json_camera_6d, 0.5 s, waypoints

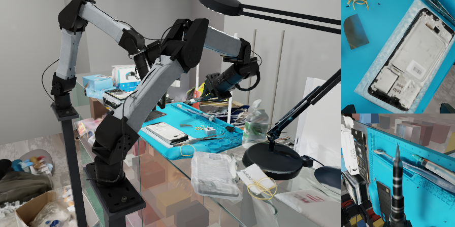R 130 -62 972, -49 42 77, 41 88 -22, 14. L -46 -25 912, 31 95 -5, -34 7 -94, 85. Camera 371, 0 -94 -34
{"right": {"position": [0.130, -0.062, 0.972], "rotation": [0.768, -0.210, 0.605, 0.414, 0.884, -0.218], "gripper": 0.014}, "left": {"position": [-0.046, -0.025, 0.912], "rotation": [0.885, -0.310, -0.348, -0.344, 0.069, -0.936], "gripper": 0.085}}

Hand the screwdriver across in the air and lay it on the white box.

{"right": {"position": [0.114, -0.064, 0.974], "rotation": [0.768, -0.207, 0.606, 0.412, 0.884, -0.219], "gripper": 0.000}, "left": {"position": [-0.058, -0.056, 0.933], "rotation": [0.909, -0.411, 0.068, -0.041, -0.250, -0.967], "gripper": 0.071}}
